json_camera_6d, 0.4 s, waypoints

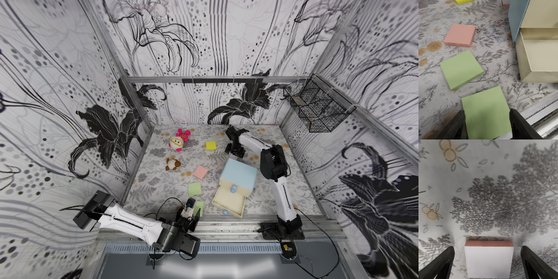R 179 112 915, 4 57 82, 90 33 -28, 80. L -78 354 651, 34 -18 92, 91 32 -27, 55. Camera 799, 0 -64 -77
{"right": {"position": [0.179, 0.112, 0.915], "rotation": [0.426, -0.755, 0.498, 0.903, 0.328, -0.276], "gripper": 0.080}, "left": {"position": [-0.078, 0.354, 0.651], "rotation": [0.244, -0.930, -0.276, 0.908, 0.319, -0.272], "gripper": 0.055}}

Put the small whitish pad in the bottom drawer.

{"right": {"position": [0.179, 0.119, 0.919], "rotation": [0.419, -0.755, 0.504, 0.907, 0.319, -0.277], "gripper": 0.081}, "left": {"position": [-0.078, 0.354, 0.651], "rotation": [0.244, -0.930, -0.276, 0.908, 0.319, -0.272], "gripper": 0.056}}
